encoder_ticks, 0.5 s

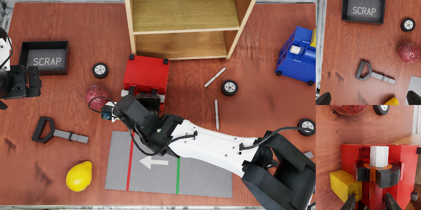R joints 57 115 75 -12 32 -42, 343 62 85, 72 16 -67, 69 -10 72, 38. L joints 7 83 87 -72 0 0, 316 343 243, 36 5 -93, 12 -99 0, 94. Camera 22 22 855, 37 0 -93, 0 -100 0
2694,3361,2905,1914,2408,1565,38,2131,2992,3036,1228,2046,2047,94

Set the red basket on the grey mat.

2682,3371,2917,1913,2386,1563,38,2131,2992,3036,1228,2046,2047,94
